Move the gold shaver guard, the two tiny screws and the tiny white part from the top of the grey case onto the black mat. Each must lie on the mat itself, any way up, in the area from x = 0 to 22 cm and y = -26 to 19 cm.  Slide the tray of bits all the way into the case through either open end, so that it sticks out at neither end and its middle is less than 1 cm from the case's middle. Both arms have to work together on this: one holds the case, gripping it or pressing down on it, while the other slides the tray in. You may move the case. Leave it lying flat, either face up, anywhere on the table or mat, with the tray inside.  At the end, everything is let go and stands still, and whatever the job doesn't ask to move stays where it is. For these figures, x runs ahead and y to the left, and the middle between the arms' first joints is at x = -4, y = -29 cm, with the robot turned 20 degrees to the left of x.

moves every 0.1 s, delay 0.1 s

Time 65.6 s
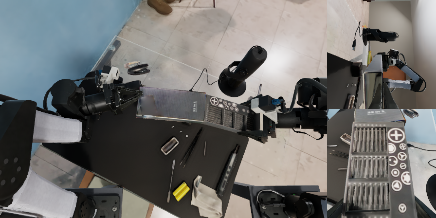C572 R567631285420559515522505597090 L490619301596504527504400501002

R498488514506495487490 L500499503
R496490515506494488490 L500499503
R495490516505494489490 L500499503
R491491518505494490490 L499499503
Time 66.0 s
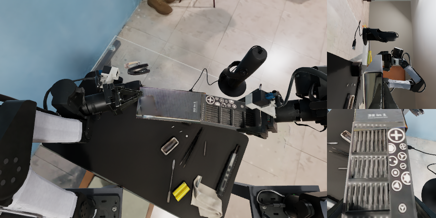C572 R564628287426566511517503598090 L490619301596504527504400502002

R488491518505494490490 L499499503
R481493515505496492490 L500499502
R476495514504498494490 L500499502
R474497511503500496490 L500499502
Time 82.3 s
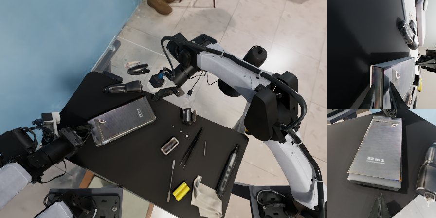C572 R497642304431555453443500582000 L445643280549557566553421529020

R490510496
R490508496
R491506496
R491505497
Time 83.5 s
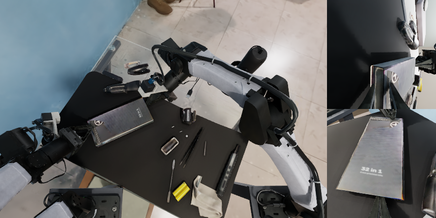C572 R491645301431555453444502583000 L445643280549557566554421529020

R497502500
R498500501
R498499502
R499498502
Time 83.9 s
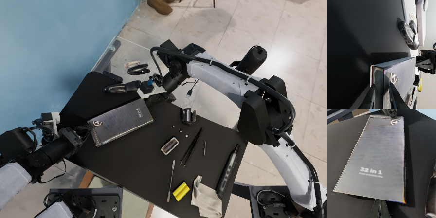C572 R491646301432555452444503583000 L445643280549557566554421529020

R499498502
R499498502
R499498502
R499498502
R499498501
R500498501
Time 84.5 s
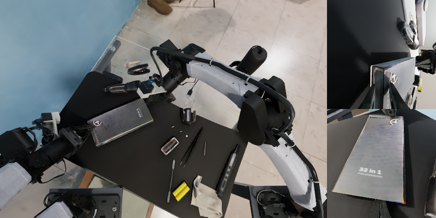C572 R491646301432555453444502583000 L445643280549557566554421529020

R500498501
R504495503
R508492505
R512488507
R514484509
R513473510501500503500 L501501499500500500522
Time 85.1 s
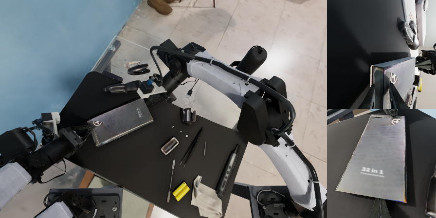C572 R492645301433556452444504583000 L445643280549557566554421530020

R513464511502500503500 L501501499500500500522
R513456512503505504540 L503498500501501499511
R514455511503510504540
R517456506500514502540 L498496498
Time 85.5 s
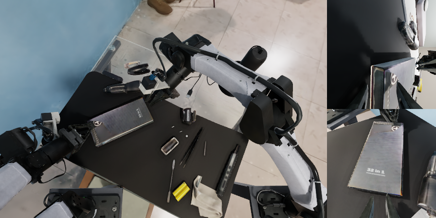C572 R494639302432556453444502583028 L445643280548558566553421530041

R518453505499516501531 L496492497
R517462503497514500522 L494487497
R517473502496512498507 L492482500504501502500
R515483502496510497500 L490472503506502503528
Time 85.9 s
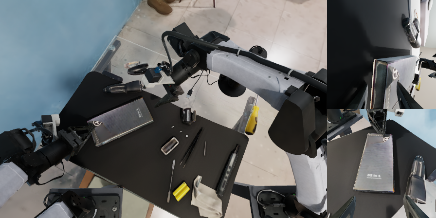C572 R495628303425555463454498589070 L445643277549561562551422536041

R515487503497509497500 L489461507509502504528
R513487504498507498500 L489458509511502505514
R513486504500505499500 L490458509511502504500
R512486505501504500500 L492463509510503503500
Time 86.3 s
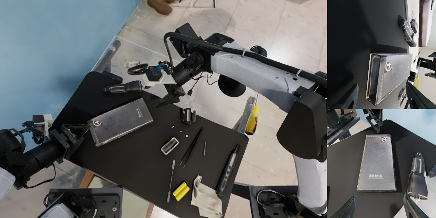C572 R496628302424555464459502591070 L443637275548563561552424538069

R512487505501503500500 L492467510511503502500
R512487505501503500500 L494473509511502502500
R512487505502503500500 L496475509511502502500
R510488503501503500500 L498478509510502501500
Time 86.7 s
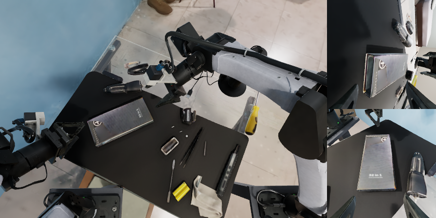C572 R497627302424555465460502592070 L441632275548563561553424538069

R505492502 L498479510510502501500
R501498500 L498481509509501500500
R500503499 L499482509509501500500
R500504499 L499482509509501500500
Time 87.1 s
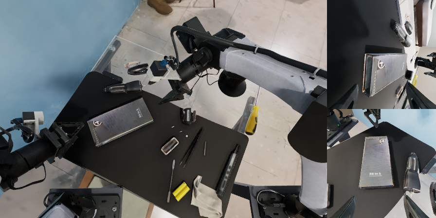C572 R499623303423555468462501592070 L441631276548563561554424537069

R500502500 L498482509509501500500
L499484508508501499500
L501488505507501498500
L502493503505501498500
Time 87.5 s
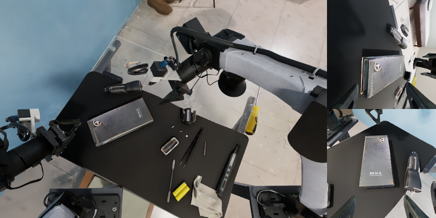C572 R499624303423555468462502593070 L440628277547561564555423533069

L502496502503501499500
L501498501
hold
hold
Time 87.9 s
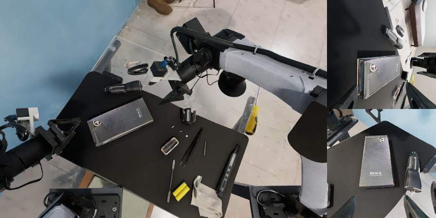C572 R499624303423555468462502593070 L441626278549558565554421530069

hold
hold
hold
hold
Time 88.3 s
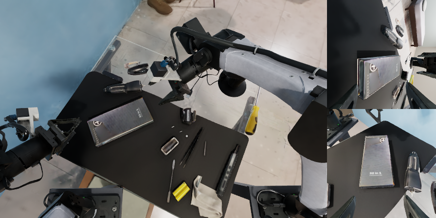C572 R499624303423555468462502593070 L441626278549558565554421530069

hold
hold
hold
hold
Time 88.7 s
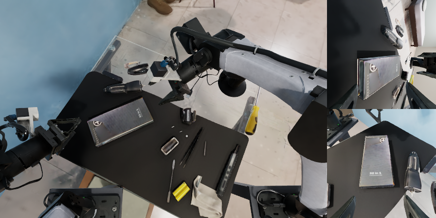C572 R499624303423555468462502593070 L441626278549558566554421530069

hold
hold
hold
hold
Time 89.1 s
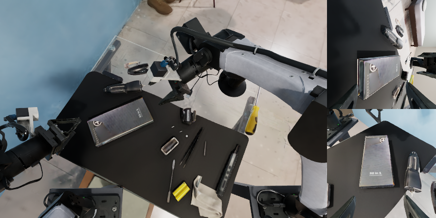C572 R499624303423555468462502593070 L441626278549558566554421530069

done
